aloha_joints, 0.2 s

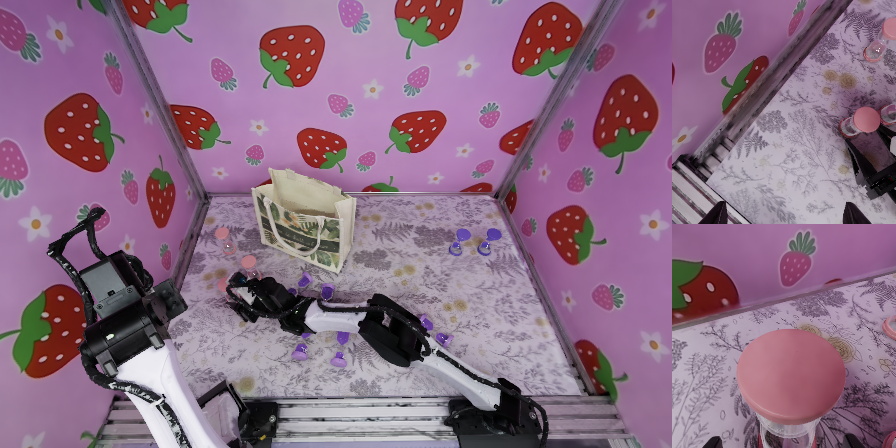R joints 65 156 118 18 -1 0, 302 349 55, 40 86 -33, 91 -42 0, 61. L joints 37 49 74 -76 1 0, 158 422 302, 51 38 -77, 60 -80 1, 61. Camera -117 67 880, 64 -1 -77, -1 -100 0
[0.653, 0.851, 1.295, -1.319, 0.013, 0.003, 0.65, 1.136, 2.714, 2.057, 0.320, -0.011, -0.004, 0.65]

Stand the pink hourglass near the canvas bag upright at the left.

[0.653, 0.851, 1.295, -1.319, 0.013, 0.003, 0.66, 1.136, 2.355, 1.726, 0.357, -0.010, -0.007, 0.66]
